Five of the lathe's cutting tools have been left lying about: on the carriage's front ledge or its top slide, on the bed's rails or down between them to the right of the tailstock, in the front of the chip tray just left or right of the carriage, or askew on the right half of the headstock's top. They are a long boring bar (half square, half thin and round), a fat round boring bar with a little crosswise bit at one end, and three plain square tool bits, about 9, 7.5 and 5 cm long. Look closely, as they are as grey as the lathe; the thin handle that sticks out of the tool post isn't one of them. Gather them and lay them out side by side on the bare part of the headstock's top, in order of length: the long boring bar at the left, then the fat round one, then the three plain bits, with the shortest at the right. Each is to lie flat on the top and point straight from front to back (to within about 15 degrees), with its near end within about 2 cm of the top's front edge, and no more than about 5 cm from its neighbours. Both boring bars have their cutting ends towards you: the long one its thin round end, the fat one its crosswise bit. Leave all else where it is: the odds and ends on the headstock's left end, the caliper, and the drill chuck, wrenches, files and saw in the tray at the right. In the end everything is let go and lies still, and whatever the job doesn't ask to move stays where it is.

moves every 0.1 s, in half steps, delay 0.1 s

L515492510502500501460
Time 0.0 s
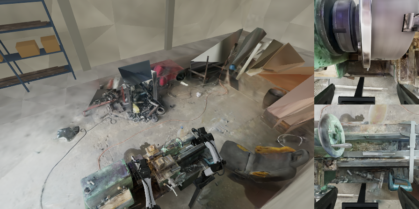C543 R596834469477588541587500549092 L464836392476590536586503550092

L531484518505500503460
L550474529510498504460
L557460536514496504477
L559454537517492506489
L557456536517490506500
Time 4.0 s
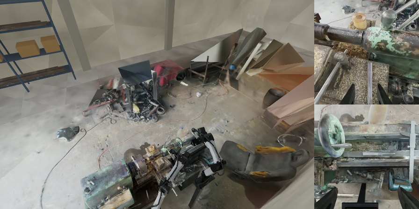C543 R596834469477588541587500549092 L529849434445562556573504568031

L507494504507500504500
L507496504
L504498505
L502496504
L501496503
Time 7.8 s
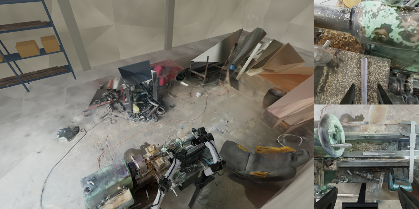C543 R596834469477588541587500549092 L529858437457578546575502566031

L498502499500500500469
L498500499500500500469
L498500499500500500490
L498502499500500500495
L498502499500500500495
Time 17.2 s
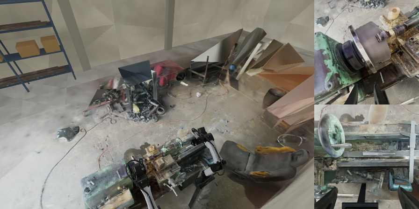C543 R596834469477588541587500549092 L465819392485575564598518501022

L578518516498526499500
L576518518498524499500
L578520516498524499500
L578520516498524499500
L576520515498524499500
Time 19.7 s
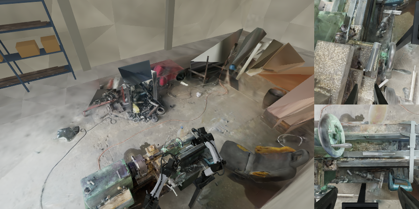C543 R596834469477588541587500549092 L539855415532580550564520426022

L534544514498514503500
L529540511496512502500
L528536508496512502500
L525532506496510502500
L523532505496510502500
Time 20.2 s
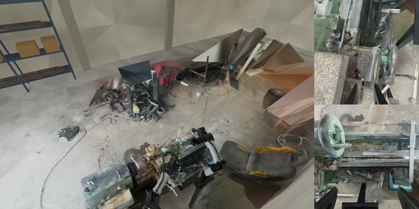C543 R596834469477588541587500549092 L543860418534580549560521423022

L522530507497508501500
L522530507497508501500
L523530505496508502500
L523532505496508502500
L519526503497508501500
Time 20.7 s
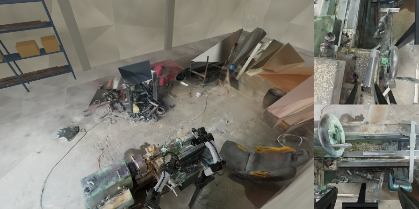C543 R596834469477588541587500549092 L545863419534581548558522422022

L516518501499506502500
L514516497
L513516499
L512516500
L512516500
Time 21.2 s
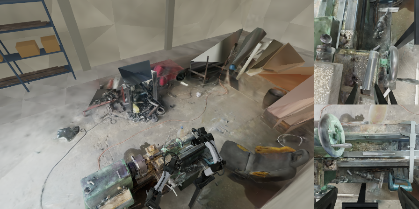C543 R596834469477588541587500549092 L546864420535581548557522421022

L508514498
L506510499
L503504499
hold
hold
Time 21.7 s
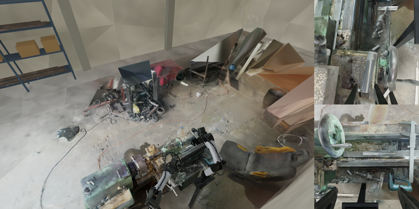C543 R596834469477588541587500549092 L547866420535581546556522420022

hold
L506516502500500500519
L510532504500500500519
L508540505497500501509
L503540507
L502530508
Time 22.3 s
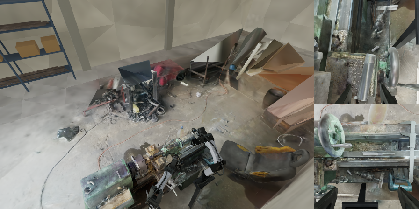C543 R596834469477588541587500549092 L549871421535581546555522420040

L502524508
L500520507
L500518507
L498516506
L498516506
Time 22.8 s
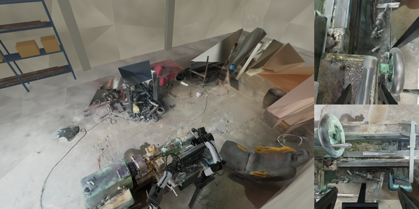C543 R596834469477588541587500549092 L549876422535581546555522420040

L500516507
L500516507
L500512507
L498506503
L498502503
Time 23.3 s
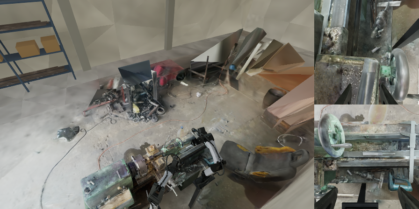C543 R596834469477588541587500549092 L550878423535582546555522419040

hold
hold
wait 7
L499498502501500498460
L499498502501500498460
L499500497498500499476
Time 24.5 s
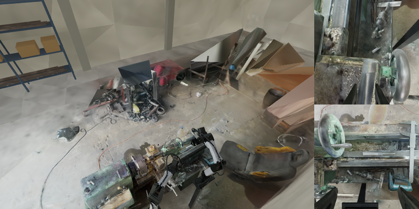C543 R596834469477588541587500549092 L550878423535581546555522420024

L499500497498500499476
L501500498498500499476
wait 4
L500482493
L499466490499496497490
L494442480500494496490
L487422473502490494490
L478392464505486492490
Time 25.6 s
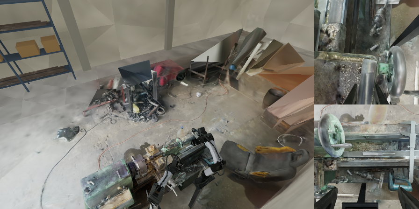C543 R596834469477588541587500549092 L548878419534585541556517419024

L471366463511482490490
L448346451511476490490
L436338455516474489490
L428334471522472488490
L418340472522470488490
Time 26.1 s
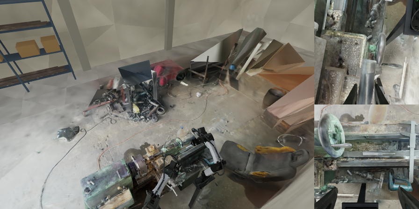C543 R596834469477588541587500549092 L539860405532586539564510424024

L407354482521466490490
L405366485521468490490
L411384491521470492490
L416398494520472494490
L421406495519474496490
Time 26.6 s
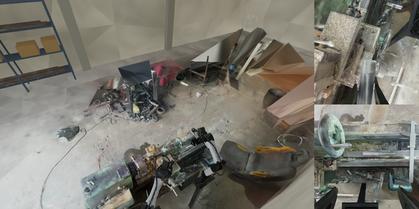C543 R596834469477588541587500549092 L521842400527585546578509438024

L419410496519476496490
L418414495519476496490
L419414494520476498490
L418418491519478500490
L417420493521478501490
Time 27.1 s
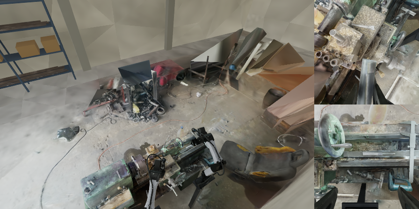C543 R596834469477588541587500549092 L504833399519584551589507455024

L414426493519478503490
L417430493518480505490
L417434493517480506490
L418440495515480507490
L415448496512480507490
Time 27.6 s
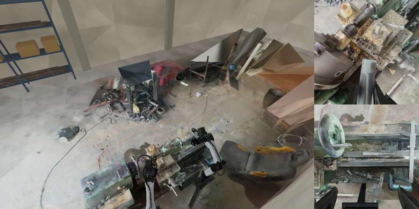C543 R596834469477588541587500549092 L486824398509582556596507474024

L415450496512480507490
L416452494512480507490
L417452493514480509490
L417454490511480509490
L418456488511480509490
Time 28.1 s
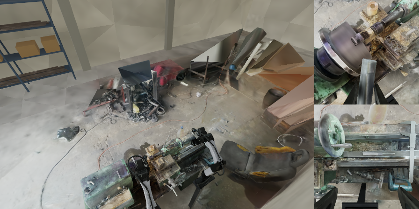C543 R596834469477588541587500549092 L468820396498582558600507493024

L418458488510482511490
L417460485510482511490
L417460485510482511490
L416462483510482511490
L419464482508482510490
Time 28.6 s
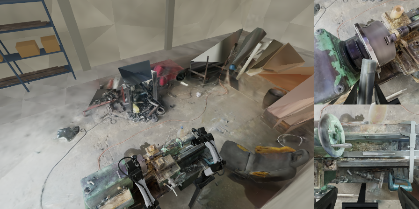C543 R596834469477588541587500549092 L449816394488581558599507511023

L418468479508482510490
L420470477508484510490
L421472476508484510490
L421474476506484509490
L422474474505484510490
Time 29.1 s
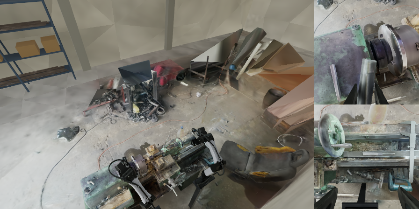C543 R596834469477588541587500549092 L431815389479580556596506527023

L422478474505484510490
L423482472505484510490
L424486471505484508490
L423488468505486508490
L428492471503486507490
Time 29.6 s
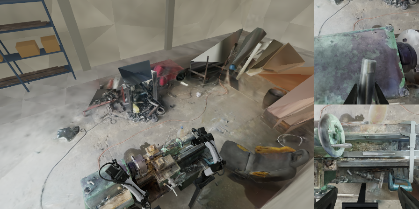C543 R596834469477588541587500549092 L414816384472580554591504541023

L434496473503488507490
L446496477501492506490
L453496477501492506490
L464496482500496507490
L469494485500496507490
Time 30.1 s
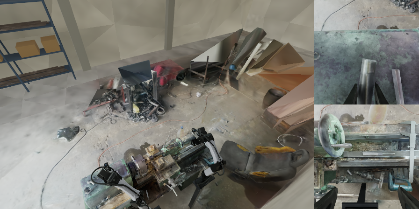C543 R596834469477588541587500549092 L402821380470581550587501549023

L477494488500498507490
L481494488500498507490
L486492489498500506490
L486496491500500504490
L485500493498500503490
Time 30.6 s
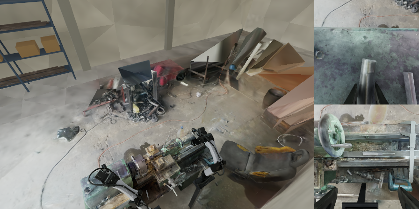C543 R596834469477588541587500549092 L399823379471582550586500551023

L485506493496500502490
L485512493494500501490
L485518493494500498490
L485518493494500498490
L485518493494500498490
L486516491494500498490
L485516493494500498490
L488516493494500498490
L488516493494498498490
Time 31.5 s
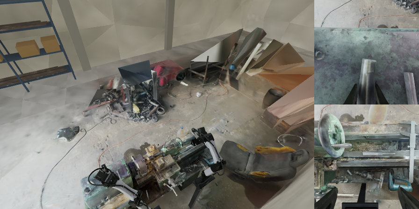C543 R596834469477588541587500549092 L399824379472582550587499550023

L491512492494498498490
L494508491
L494506491
L494506491
L495506492
L495506492496498500514
L495506492496498500514
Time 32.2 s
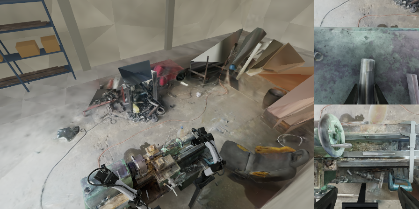C543 R596834469477588541587500549092 L398824379472582550587499550023

L495506492496498500512
L499494497
L501488498
L503488499
L509472494504498509500
L514454485505496515500
L536442478505494518500
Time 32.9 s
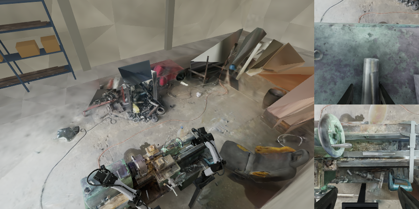C543 R596834469477588541587500549092 L397826378472584547586500551035

L556430471504494519500
L580430470505494518500
L592438475505496515500
L596458480504496509500
L595474484502498504500
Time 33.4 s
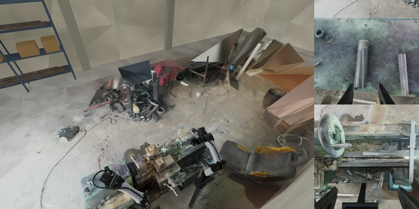C543 R596834469477588541587500549092 L409817370462581544583509555035

L596490490502500501500
L596498490502500501500
L596506490502500501500
L595510489500500500500
L590520488
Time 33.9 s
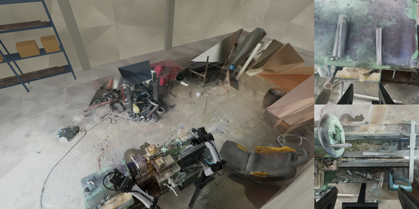C543 R596834469477588541587500549092 L427820366463583541583510554035

L585526490501500498500
L580536489499500497500
L576538492499500497500
L572546491500502496500
L567550491500502496500
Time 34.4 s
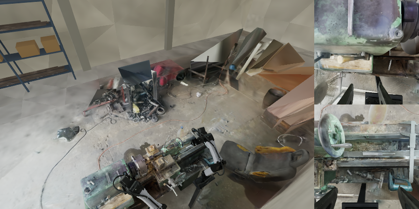C543 R596834469477588541587500549092 L442830363465585538584511552035

L564554493500502496500
L561558494500502496500
L555562495500502496500
L551564494500500493500
L549566498500500493500
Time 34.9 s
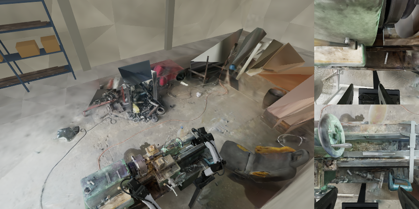C543 R596834469477588541587500549092 L453844361469588537587510549035

L545568500500502493500
L542568501500502493500
L541570502500502493500
L539572506500502493500
L537572505500502493500
